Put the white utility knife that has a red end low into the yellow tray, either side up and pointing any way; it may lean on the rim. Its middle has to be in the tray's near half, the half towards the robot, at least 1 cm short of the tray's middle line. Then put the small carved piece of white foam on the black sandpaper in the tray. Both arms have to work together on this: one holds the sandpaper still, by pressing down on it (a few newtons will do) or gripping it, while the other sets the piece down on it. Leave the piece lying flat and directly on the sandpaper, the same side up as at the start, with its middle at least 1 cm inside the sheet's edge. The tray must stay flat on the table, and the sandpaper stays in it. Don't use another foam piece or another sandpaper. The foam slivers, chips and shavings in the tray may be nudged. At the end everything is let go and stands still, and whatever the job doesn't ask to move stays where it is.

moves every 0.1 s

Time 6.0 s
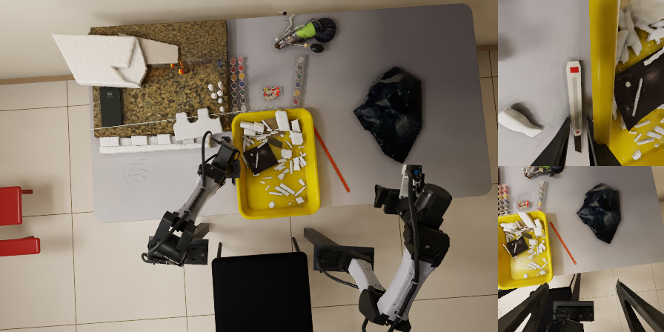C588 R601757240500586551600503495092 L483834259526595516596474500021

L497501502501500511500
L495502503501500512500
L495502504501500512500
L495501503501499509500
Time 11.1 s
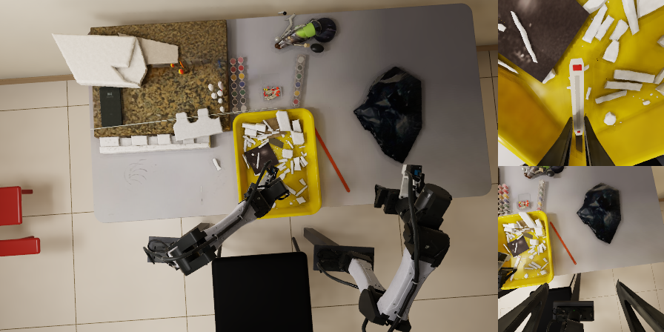C588 R601757240500586551600503495092 L510828234512598514591495458014

hold
hold
hold
hold
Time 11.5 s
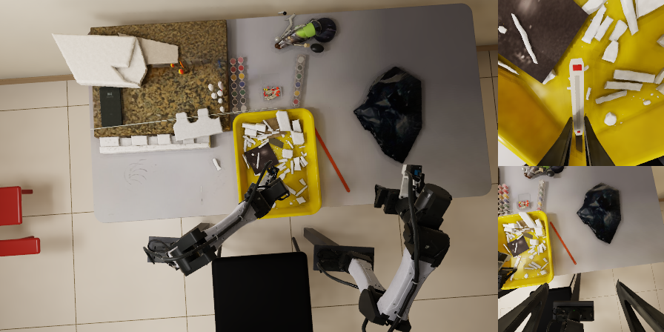C588 R601757240500586551600503495092 L510828234511598514590496457014

hold
hold
hold
L500498500
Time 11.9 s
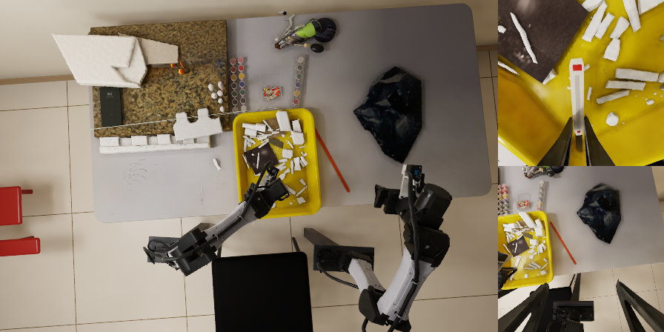C588 R601757240500586550600503495092 L509828234511598515590497456014

L500498500
L500497500
L500497500
L501497500
L501497500
L501497500
L501497501
L501497501
L501497501
L501497501
L501497501
L501497501
L501497501
L501497501
L501500500
L500503500
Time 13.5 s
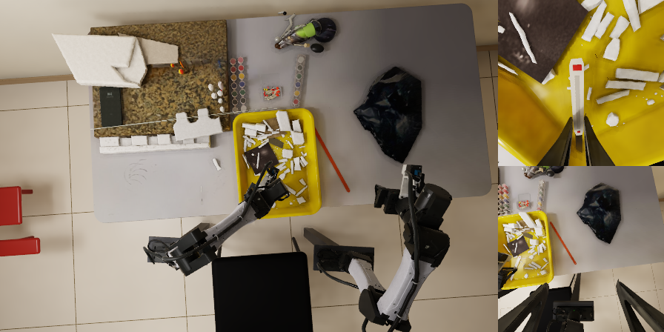C588 R601757240500586550600503495092 L509829234511598515590497456014

L500505499
L498507498
L498508498
L498509498
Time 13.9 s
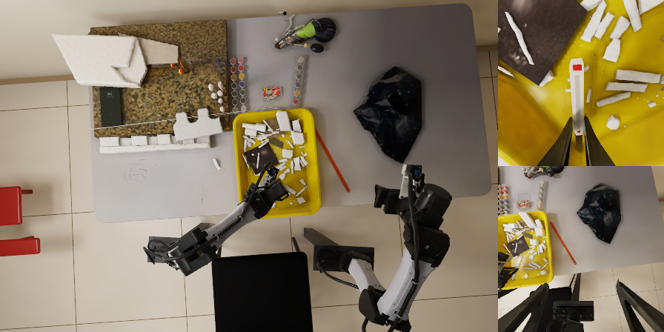C588 R601757240500586550600503495092 L510830234512598516590496456014

L497510497
L497511497
L497511497
L496512496
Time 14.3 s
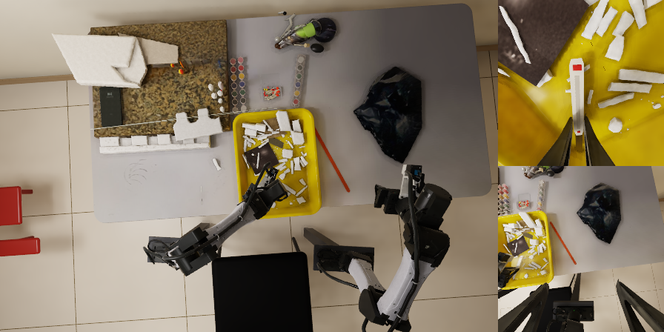C588 R601757240500586550600503495092 L509832234513598516590496456014

L496513496
L495513495
L495513496
L495514496
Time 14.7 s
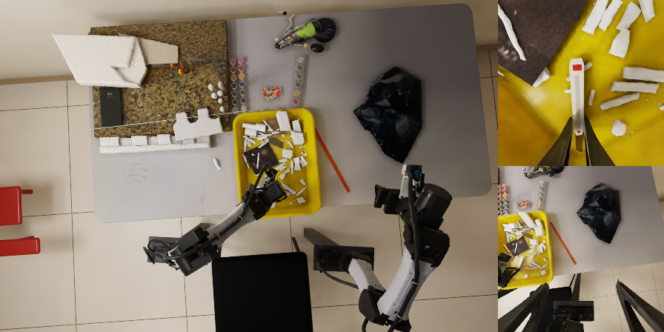C588 R601757240500586550600503495092 L509834234513598516589495456014

L494514496
L500500500500500500490
hold
hold
hold
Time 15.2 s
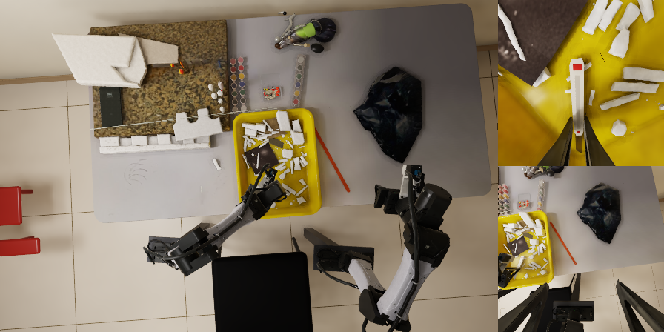C588 R601757240500586550600503495092 L509834234514598517589495456014

L500500500500500500517
L500500500500500500517
L500500500500500500513
hold
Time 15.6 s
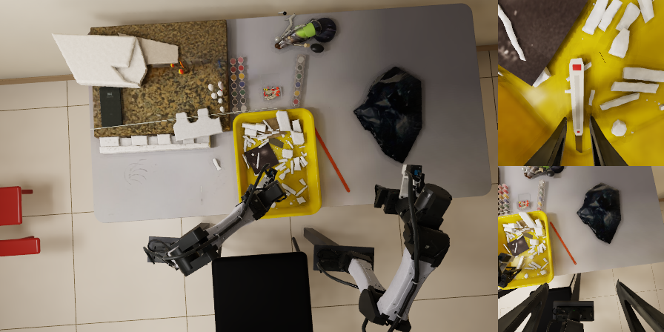C588 R601757240500586550600503495092 L509834234514598517589495456029

hold
hold
R488508504498499505480 L500488500
R477517508497497510480 L500476500
R455533515495496515470 L498453506504492499500
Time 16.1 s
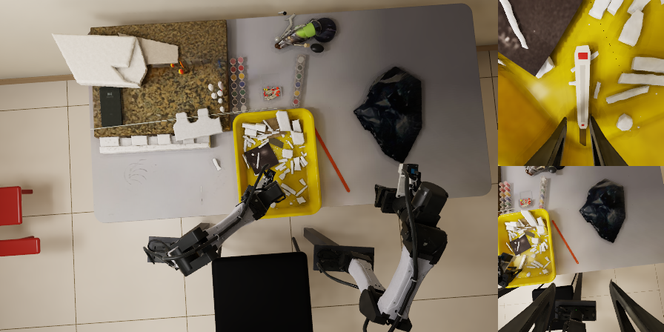C588 R597760241496587549600506497067 L506832232509599514590498456029

R439543522495496518479 L500431514510484495500
R429548522494497520470 L484436528514475493500
R428549520493499520479 L466452537516469493500
R429549519492500520470 L448475542515465497500
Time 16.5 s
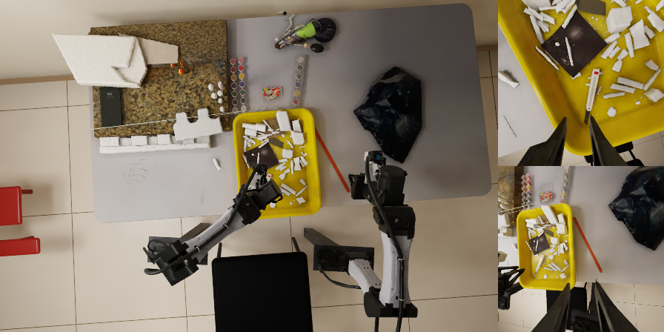C588 R576776250479587544598522504027 L501814239510595529597497475029

R429549518492500520479 L435491543513463500500
R429550517491500520480 L432499542512464500506
R428550516490499520489 L432500541513464500506
R428550515489498520500 L436509538513465500500
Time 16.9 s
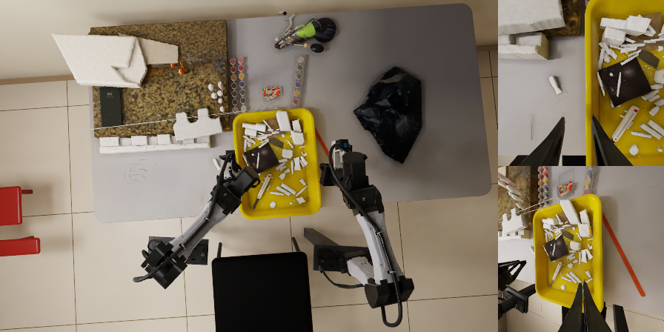C588 R556790257464584540593537506000 L483814251499591541600498507035

R428550514489498520500 L440520534513465500500
R432554511489498519500 L456533520511467500500
R435559508489497519500 L470540509509469501500
R451558500488497517500 L482539501505478502500
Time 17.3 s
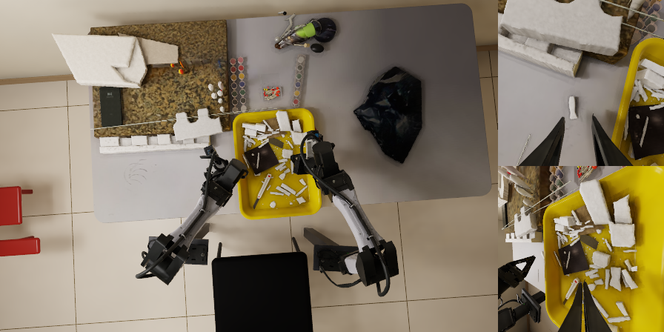C588 R532810266446577534583555508000 L469823261484584552591492541035

R464554494488497515500 L487532498502486502500
R477539491491498510500 L492517498501492501500
R483527491494498506500 L494510498500495501500
R488514492496498504500 L495507498500497501500
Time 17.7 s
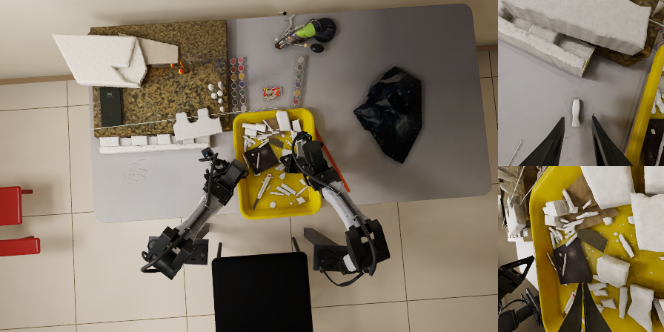C588 R526823265439574528578562504000 L468827261480583552588491547035

R491507494498498503500 L496507497500497501500
R494504494498498503500 L496508497499498502500
R494503494498498502500 L496507497
R494503495498498502500 L496507497
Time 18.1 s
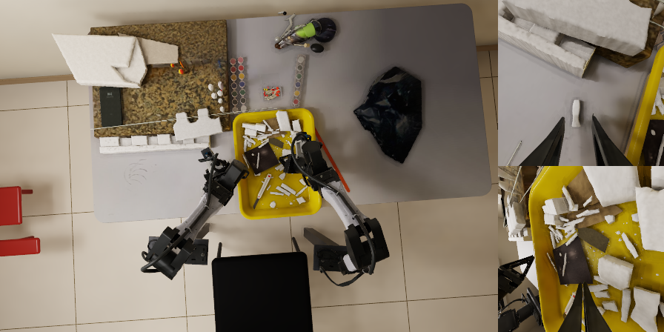C588 R525824265438574528577563504000 L467827261480583552587491548035

R495503495 L496507497
R495503495 L496507497
R495503495 L496507497
R495503495 L496507497
R495503495 L497507497
R495503496 L498504498
R497502497 L499502500
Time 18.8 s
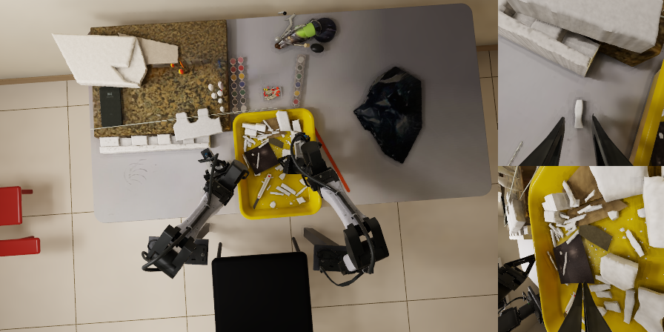C588 R524824264437573526577564504000 L467829261478583551587493549035

R498501498
hold
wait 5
L499502501
L498505503
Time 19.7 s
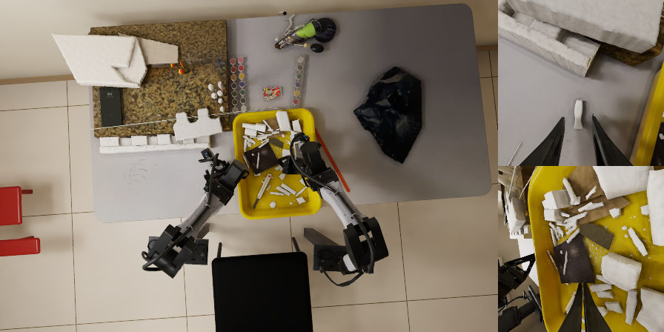C588 R524824264437573526576564504000 L467829261478583552587492549035

L497506503
L497508502499501500500
L497508502
L496508501499502500500
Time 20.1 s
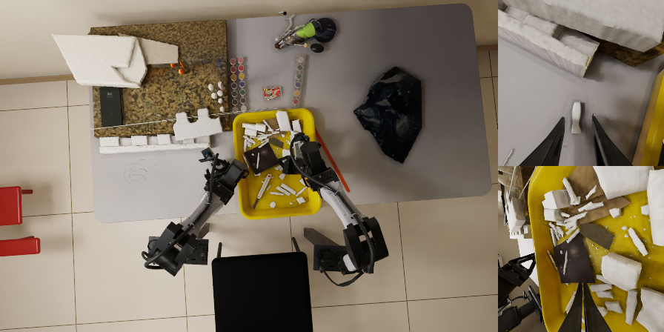C588 R524824264437573526576564504000 L467831262479582552587491549035

L496508500499503501500
L497509499498503501500
L498509499498503501500
L498509498
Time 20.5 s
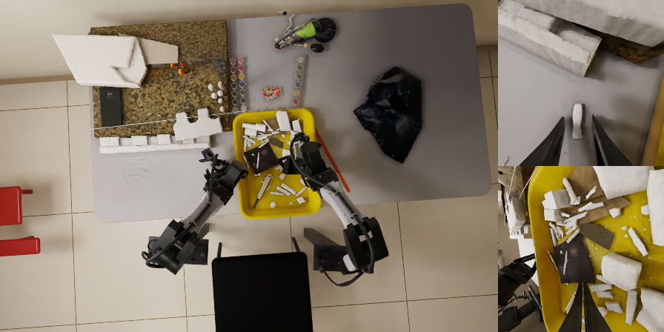C588 R524824264437573526576565504000 L467833262479582553588492547035

L497509497
L497508497
L497509496
L500500500500500500500
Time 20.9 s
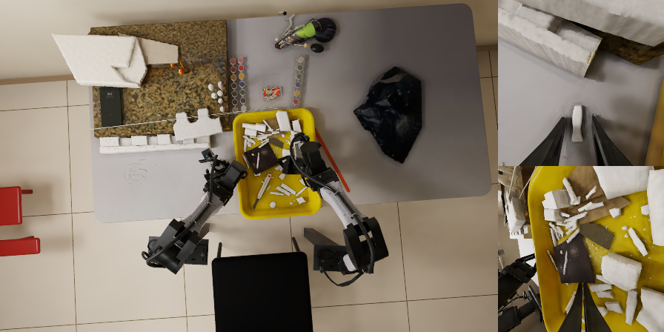C588 R524824264437573526576565504000 L466834262479581555588491547035

L500500500
hold
hold
L500500500500500500474
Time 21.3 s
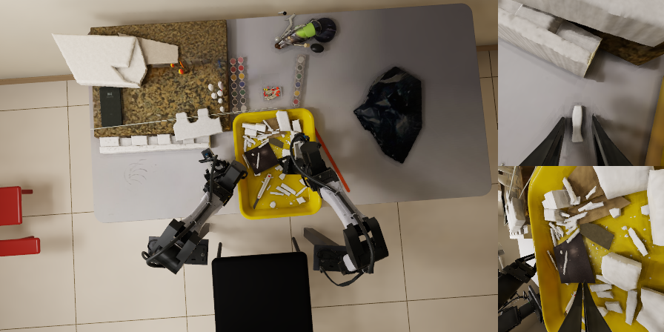C588 R524824264437573526576565504000 L466834262479581555588491547028

L500500500500500500474
L500500500500500500488
hold
hold
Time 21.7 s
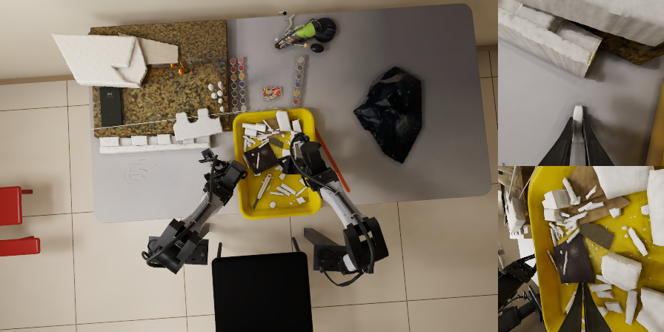C588 R524824264437573526576565504000 L466834262479581555588491547013

hold
R498504499 L499487500500500500504
R495508498 L500475500
R494512497 L511449504501516499500
R494515496 L525425512504531496500
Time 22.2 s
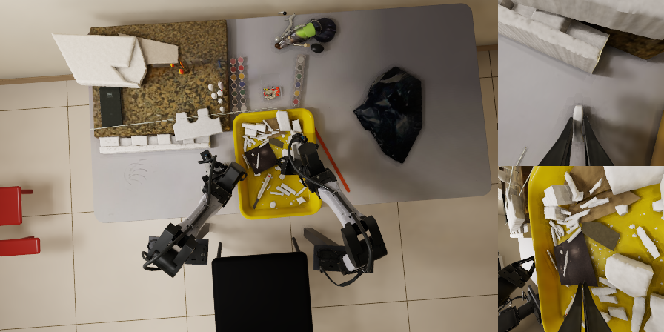C588 R522826263436572526576565505000 L465829259479583552591496542013

R496515497 L554428520505543494500
R497515497 L575448521504549496500
R500515498 L587476516500553500500
R502516498 L594491511499555501500
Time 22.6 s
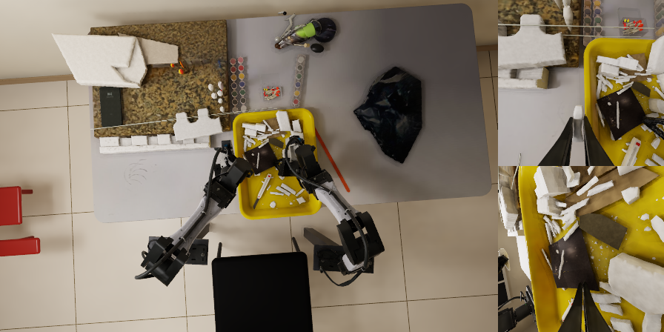C588 R520830262435572525575566505000 L485815266507582557600492500013

R504514499 L595497510499555500500
R504513499 L595498510500555499500
R504509500 L578510507501556498500
R504508499 L561523502501556497500
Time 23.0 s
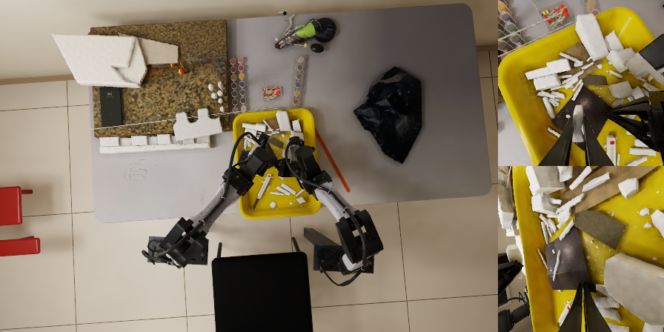C588 R520832262435571526575566505000 L507819271529583548590492458013

R504508499 L537526496500542498500
R504508499499502498500 L523520497501528497500
R504508499499502498500 L515503500502516496500
R504508499499501497500 L510496500502510496500
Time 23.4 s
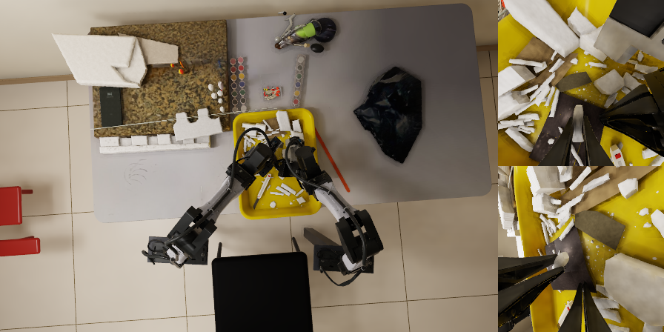C588 R520832262435571526574567505000 L515828270543583535572492431013

R504508499499501497500 L507496499500506497500
R504508499499501497500 L506497499500505497500
R504508499499501497500 L505497499500504497500
R504508499499501497500 L505497500500504497500
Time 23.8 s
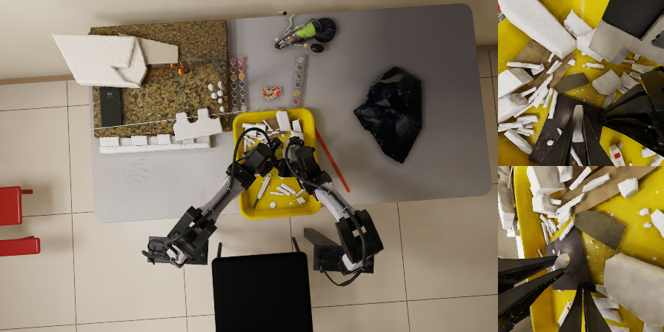C588 R520832262435571526574567505000 L515828270544583535571492430013

R504508499499501497500 L504498499500503497500
R504507499499501497500 L504498499499503498500
R504507499498501498500 L503498499499503498500
R503507499 L503498499499503498500
R503507499 L503499498499503498500
R503507499 L503498499499503498500
R503507499 L503499498499503498500
R503507499 L503498499499503498500
R503507499 L503498498499503498500
R503507499 L503498499499503498500
R503506499 L503499499499503498500
R503506499 L503498499499503498500
R503507499 L503498498499503498500
R503507499 L503498498499503498500
R503506499 L503499498499503498500
R503507499 L503499498499503498500
R503507499 L503498498499503498500
R503507499 L503498499499503498500
R503506499 L503498498499503498500
R503506499 L503501499498505499500
R503506499 L502504499498507499500
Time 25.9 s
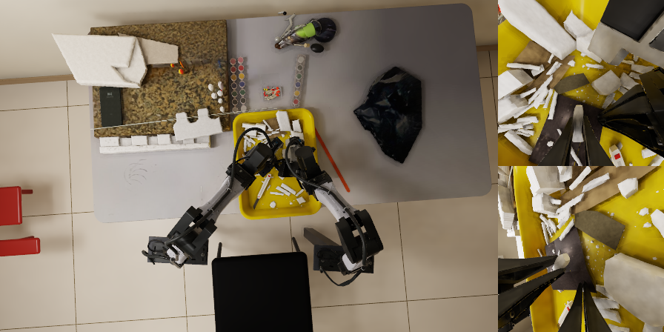C588 R520832262435571526574567505000 L515829270544583534570492429013

R503507499 L502506500498507499500
R503506499 L503504502498507499500
R503506499 L504503501499506498500
R503506499 L506501502500505497500
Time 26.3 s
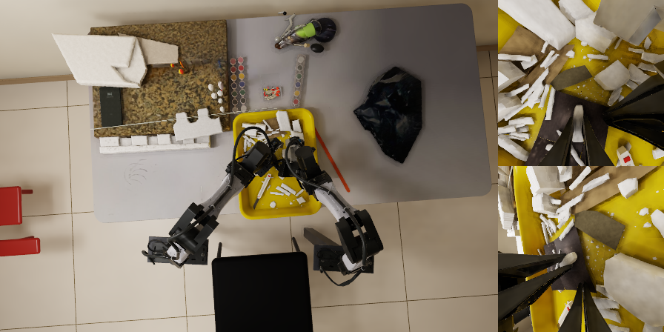C588 R520832262435571526574567505000 L514832269543585531568492427013

R503506499 L500500500500500500500
R503506499 L500500500
R503507499
R504507499
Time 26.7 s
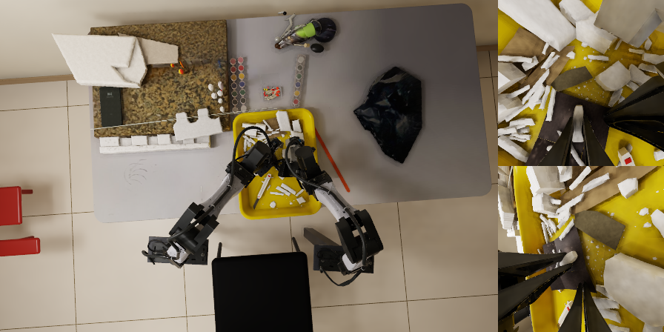C588 R520832262435571526574567505000 L514832270543585531568492427013

R503506499
R503506499
R503507499 L502499500500501499515
R503507499 L502498500500501499515
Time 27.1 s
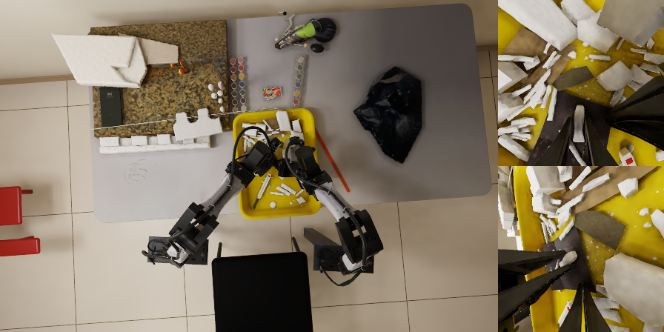C588 R520832262435571526574567505000 L513832270542585532569493428022

R503506499 L502496500500501499510
R503506499 L504495499
R503506499 L506489501
R503506499 L507482503
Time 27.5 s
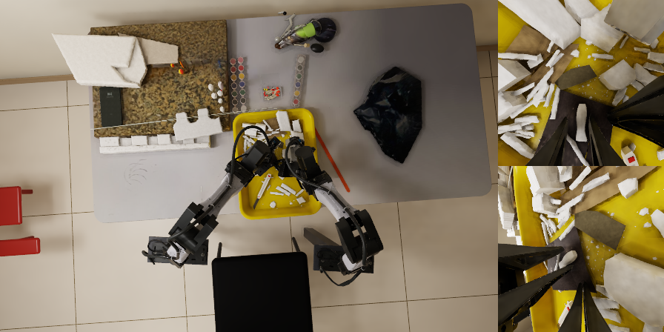C588 R520832262435571526574567505000 L513832270541586531569493428027

R503507499 L508465507
R503506499 L510447512502501496500
R500499503 L499438509504502494500
R497492508 L486434503506502493500
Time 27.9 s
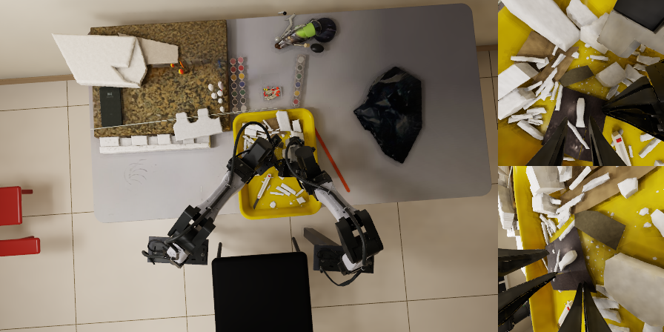C588 R520832262435571526574567505000 L512827269538589527570492429027

R490473519 L472436497506502493514
R483455529 L465442493506503494514
R493437530505501501500 L460453485504504495521
R505424529508501504500 L460460482502504496515
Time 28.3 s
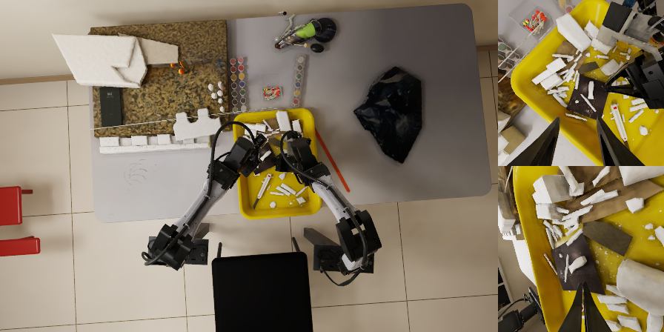C588 R518827265439577520578562499000 L500810268540587531571492430049

R524423517509500504517 L466465484502505496521
R535414514512500506517 L473467487503505496515
R540408513514499507528 L487477490503505496507
R540409509514497507517 L496485493503505497500
